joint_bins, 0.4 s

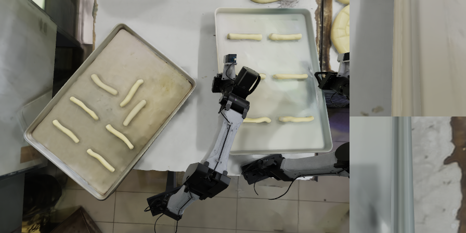R joints -58 113 79 -28 -27 -28, 315 -582 75, 61 -10 -79, -34 -93 -14, 11. L joints -46 136 118 -37 -20 -20, 456 -161 97, 63 -15 -76, -32 -94 -7, 13. Camera 327 93 802, 4 -2 -100, -34 -94 0

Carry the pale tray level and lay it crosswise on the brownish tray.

129 115 133 138 124 128 0 129 126 135 131 127 127 0
